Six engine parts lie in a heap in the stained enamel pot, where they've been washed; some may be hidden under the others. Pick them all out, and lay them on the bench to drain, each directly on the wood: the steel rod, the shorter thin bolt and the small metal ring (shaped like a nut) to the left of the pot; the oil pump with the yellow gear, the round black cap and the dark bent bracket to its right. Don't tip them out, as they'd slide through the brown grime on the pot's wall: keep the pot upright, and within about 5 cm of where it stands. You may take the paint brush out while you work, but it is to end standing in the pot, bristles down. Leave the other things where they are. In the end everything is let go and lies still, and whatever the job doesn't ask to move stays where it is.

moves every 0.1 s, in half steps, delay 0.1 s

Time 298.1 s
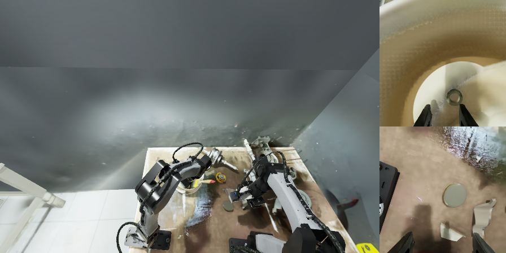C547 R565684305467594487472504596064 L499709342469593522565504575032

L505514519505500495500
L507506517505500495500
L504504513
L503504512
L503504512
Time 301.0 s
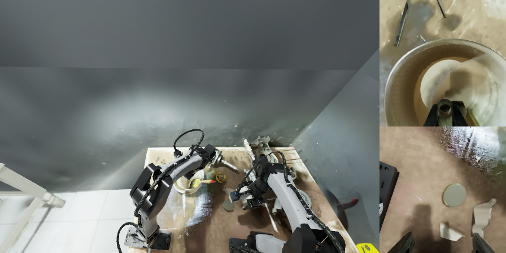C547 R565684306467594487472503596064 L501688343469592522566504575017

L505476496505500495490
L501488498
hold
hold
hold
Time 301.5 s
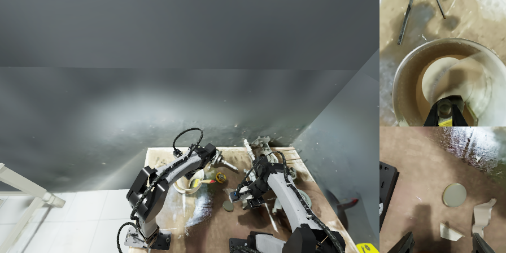C547 R565684306467594487472503596064 L501685343471593524566501575017

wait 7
L475504490
L446506478
L422508466
L437502476
L441504481
L438510478
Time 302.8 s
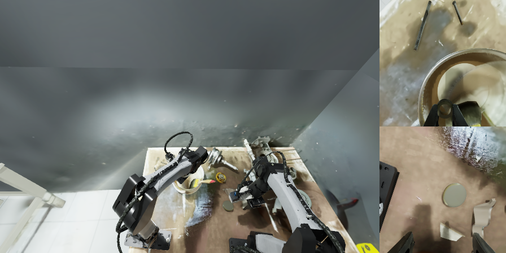C547 R565684306467594487472503596064 L492685338472593525565499576017

L418514467
L440508477
L444506478
L439512475
L420514466
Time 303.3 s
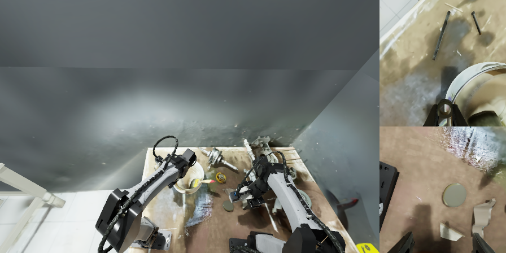C547 R565684306467594487472503596064 L479686332472593525565499576017

L441508475
L446516478501506502490
L441528475499506504490
L425538469497504505490
L445554480499506502490
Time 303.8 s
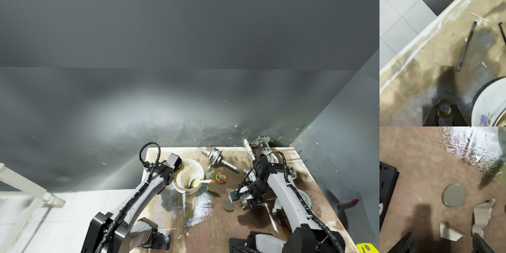C547 R565684306467594487472503596064 L464689325471592524563500578017

L471572493501508502490
L488588501500510500490
L496588509504508499490
L498582517506504498490
L501570520506504498490
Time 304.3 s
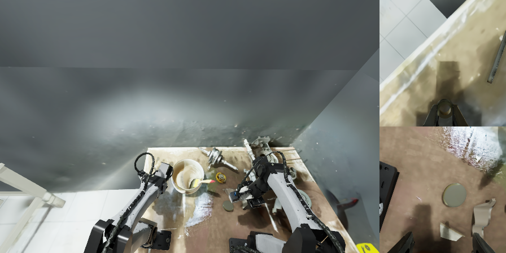C547 R565684306467594487472503596064 L460704322470593522565503576017

L501558520508502498490
L501536518508502498490
L500520515508500498490
L499510511504500499516
L497508505502500499516
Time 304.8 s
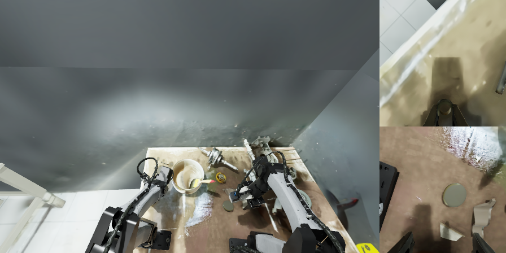C547 R565684306467594487472503596064 L461710324472592526566499575018

L496510499498500501514
L495510497
L495510495
L496506495
L501476496
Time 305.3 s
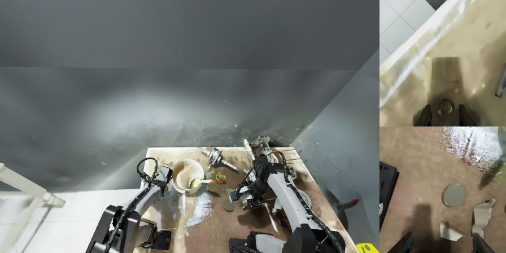C547 R565684306467594487472503596064 L460712324471592525566500575032

L505448495
L509418493
L510398493
L510392485
L507392471495498504500
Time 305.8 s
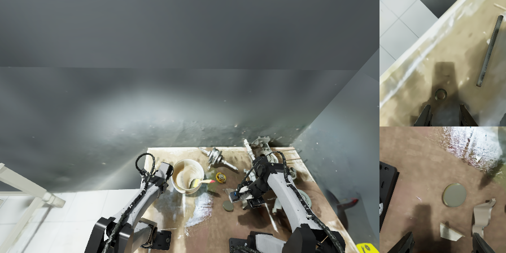C547 R565684306467594487472503596064 L462698326473592529567497575032

L502426470493496504500
L496458472493496504500
L489486474493496504500
L491488484497496505500
L496488493
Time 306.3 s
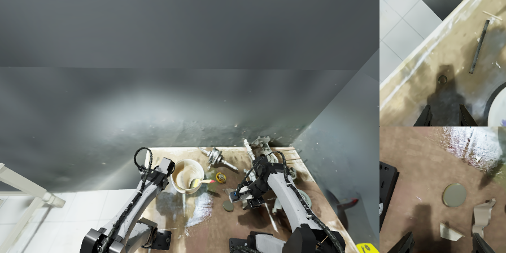C547 R565684306467594487472503596064 L463690323472593525567500575032

L496486495
L496486499
L497488503
L499492504
L499496502
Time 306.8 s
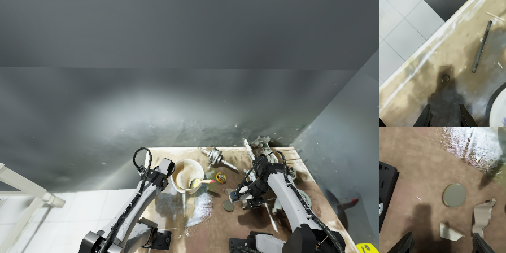C547 R565684306467594487472503596064 L462689322471592525565500576032

hold
hold
hold
hold
hold
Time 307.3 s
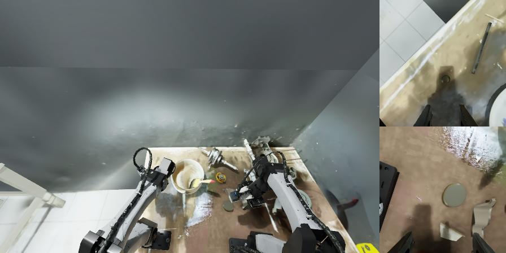C547 R565684306467594487472503596064 L462689322470592525565500576032

hold
hold
hold
hold
hold
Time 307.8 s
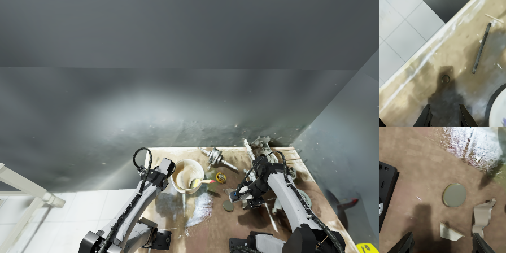C547 R565684306467594487472503596064 L462689322471592526565500576032

hold
hold
hold
hold
hold
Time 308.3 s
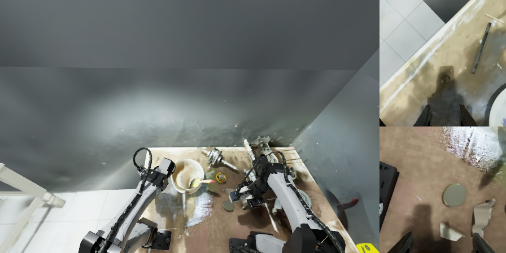C547 R565684306467594487472503596064 L462689322471592526565500576032

done
